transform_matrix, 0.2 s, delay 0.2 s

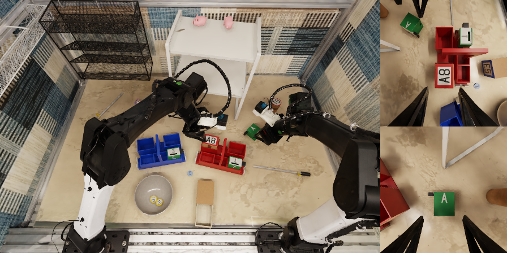R 386 -282 66, 38 33 -86, 69 -72 2, 72. L 345 -48 120, -13 -47 -87, -97 26 1, 52. Camera -2 0 744, 52 1 -86, 0 -100 -1
right matrix: 0.617 0.690 0.378 0.386 0.604 -0.723 0.335 -0.282 0.504 0.021 -0.863 0.066; gripper: 0.072
left matrix: -0.223 -0.966 -0.131 0.345 -0.843 0.259 -0.472 -0.048 0.490 0.005 -0.872 0.120; gripper: 0.052

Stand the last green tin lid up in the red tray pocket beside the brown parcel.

right matrix: 0.630 0.690 0.356 0.385 0.599 -0.724 0.342 -0.284 0.494 -0.002 -0.869 0.065
left matrix: -0.220 -0.965 -0.139 0.345 -0.845 0.260 -0.467 -0.049 0.487 0.014 -0.873 0.115; gripper: 0.051
